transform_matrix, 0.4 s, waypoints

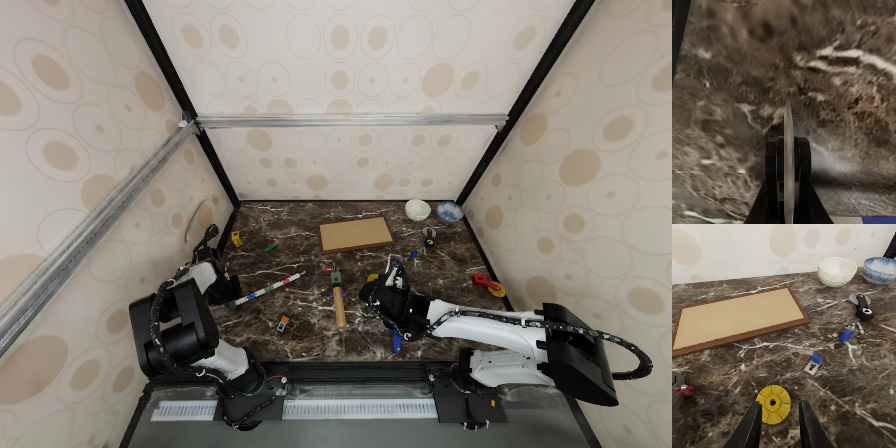R 267 -104 152, 89 -12 -44, -15 -99 -3, 25. L 242 437 29, 8 10 -99, 46 -88 -6, 20. Camera -55 64 799, 63 -1 -77, -1 -100 0
right matrix: 0.435 -0.147 0.888 0.267 -0.094 -0.989 -0.117 -0.104 0.895 -0.033 -0.444 0.152; gripper: 0.025
left matrix: 0.883 0.463 0.076 0.242 0.455 -0.885 0.103 0.437 0.115 -0.056 -0.992 0.029; gripper: 0.020

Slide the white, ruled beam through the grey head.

right matrix: 0.435 -0.147 0.888 0.267 -0.094 -0.989 -0.117 -0.103 0.895 -0.032 -0.444 0.152
left matrix: 0.880 0.464 0.098 0.246 0.453 -0.884 0.118 0.440 0.141 -0.060 -0.988 0.066; gripper: 0.000
